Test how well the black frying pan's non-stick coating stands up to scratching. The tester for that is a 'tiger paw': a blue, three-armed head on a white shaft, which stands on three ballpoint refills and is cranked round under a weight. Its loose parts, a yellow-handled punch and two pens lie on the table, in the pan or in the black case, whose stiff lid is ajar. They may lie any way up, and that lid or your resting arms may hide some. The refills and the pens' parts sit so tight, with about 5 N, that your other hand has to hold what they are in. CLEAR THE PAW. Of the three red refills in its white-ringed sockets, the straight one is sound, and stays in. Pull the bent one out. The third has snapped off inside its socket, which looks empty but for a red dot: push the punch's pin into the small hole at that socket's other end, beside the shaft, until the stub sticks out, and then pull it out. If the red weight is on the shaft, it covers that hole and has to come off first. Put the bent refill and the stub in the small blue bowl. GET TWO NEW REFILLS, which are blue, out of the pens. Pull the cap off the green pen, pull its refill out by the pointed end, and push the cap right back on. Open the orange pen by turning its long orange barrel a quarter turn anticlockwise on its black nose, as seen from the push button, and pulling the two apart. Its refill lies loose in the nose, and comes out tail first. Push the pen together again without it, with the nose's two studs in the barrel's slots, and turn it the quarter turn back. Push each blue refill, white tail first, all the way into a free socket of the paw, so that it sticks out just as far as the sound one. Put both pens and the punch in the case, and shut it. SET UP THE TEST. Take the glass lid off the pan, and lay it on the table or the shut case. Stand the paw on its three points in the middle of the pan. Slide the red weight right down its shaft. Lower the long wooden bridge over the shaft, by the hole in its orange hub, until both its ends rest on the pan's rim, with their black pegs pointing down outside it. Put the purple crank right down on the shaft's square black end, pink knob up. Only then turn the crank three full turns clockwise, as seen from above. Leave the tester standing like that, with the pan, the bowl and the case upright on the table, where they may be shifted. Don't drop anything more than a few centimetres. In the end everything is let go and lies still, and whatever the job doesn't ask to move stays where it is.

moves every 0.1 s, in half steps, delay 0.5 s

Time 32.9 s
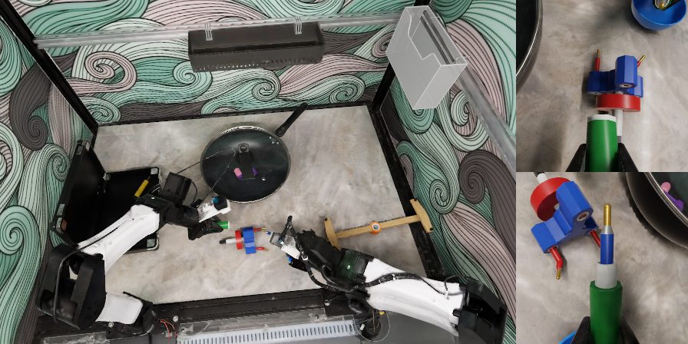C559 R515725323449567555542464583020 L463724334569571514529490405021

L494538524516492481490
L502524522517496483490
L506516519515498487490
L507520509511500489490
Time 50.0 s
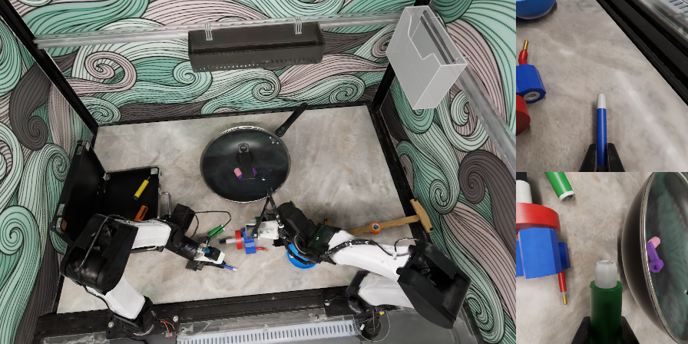C559 R500722339449566554504439579020 L467742309577558474466503406007

L493518483490500505512
L492520481489500507500
L492518481489500507500
L491518485493500509500
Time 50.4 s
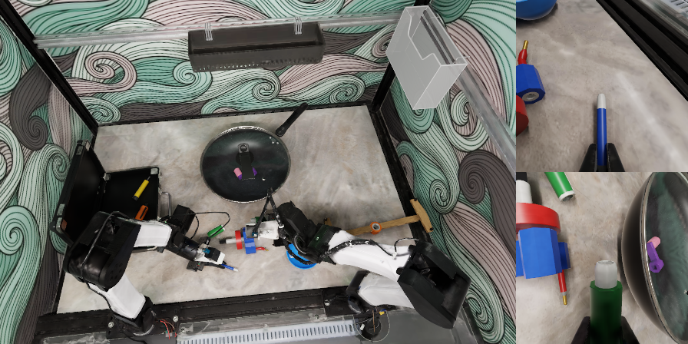C559 R500722339449566554504439579020 L468742310579556474466505406008

L489518485493500509500
L489518487493500509500
L489518487495500510500
L489516489495500510500
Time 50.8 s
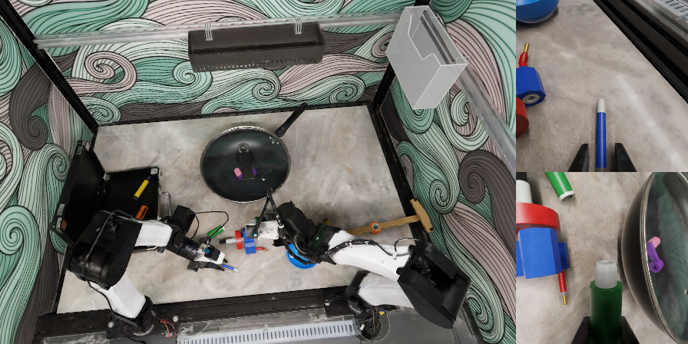C559 R500722339449566554504439579020 L468742309580554473466504406019

L489516489497500510500
L489516491497500510500
L491516489497500510500
L491516491497500510500
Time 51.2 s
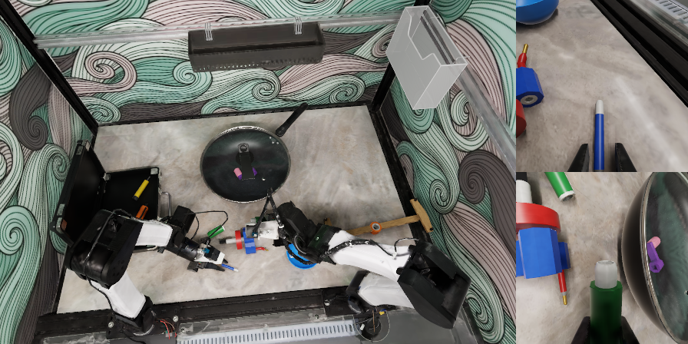C559 R500722339449567554504439579020 L468742309580553473466503406019

L491516491497500510500
L489516491497500510500
L489516491497500510500
L489516491497500510500
L485508493497500510500
L478500494497500510500
L466474501497498510523
L455448510499494510523
L458418526505484506513
L469392539510476499500
L474404548508468499500
L473426554502462500500
